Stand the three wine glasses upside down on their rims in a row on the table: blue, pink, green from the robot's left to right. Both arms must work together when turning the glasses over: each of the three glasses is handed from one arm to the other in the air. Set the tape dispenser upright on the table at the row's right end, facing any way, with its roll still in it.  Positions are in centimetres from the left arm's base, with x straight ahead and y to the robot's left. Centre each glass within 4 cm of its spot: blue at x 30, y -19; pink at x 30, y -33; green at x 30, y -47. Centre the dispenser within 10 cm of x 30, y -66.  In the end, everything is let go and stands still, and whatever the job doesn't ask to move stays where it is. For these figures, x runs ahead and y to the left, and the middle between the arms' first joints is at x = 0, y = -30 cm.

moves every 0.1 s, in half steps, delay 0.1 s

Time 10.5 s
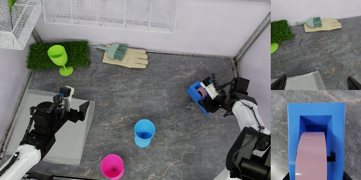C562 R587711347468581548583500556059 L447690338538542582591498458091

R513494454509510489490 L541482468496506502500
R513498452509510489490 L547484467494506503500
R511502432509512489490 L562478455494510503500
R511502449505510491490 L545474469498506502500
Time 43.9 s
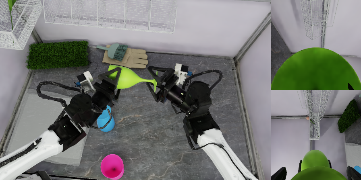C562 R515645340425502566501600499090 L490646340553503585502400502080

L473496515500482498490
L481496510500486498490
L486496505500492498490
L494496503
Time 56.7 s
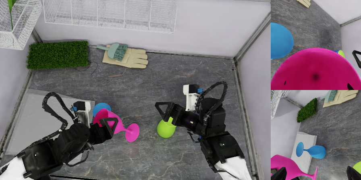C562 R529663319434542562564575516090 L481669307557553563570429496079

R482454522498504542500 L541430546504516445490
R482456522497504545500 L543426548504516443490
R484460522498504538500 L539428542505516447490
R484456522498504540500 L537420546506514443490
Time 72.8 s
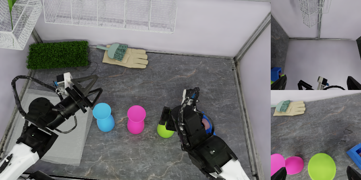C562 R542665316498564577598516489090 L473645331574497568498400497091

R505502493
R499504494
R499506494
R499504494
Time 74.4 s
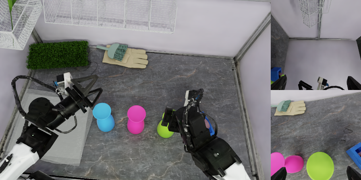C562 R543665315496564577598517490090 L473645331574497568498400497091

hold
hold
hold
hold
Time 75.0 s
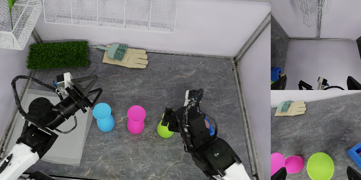C562 R543665315496564577598518490090 L473645331574497568498400497091

done
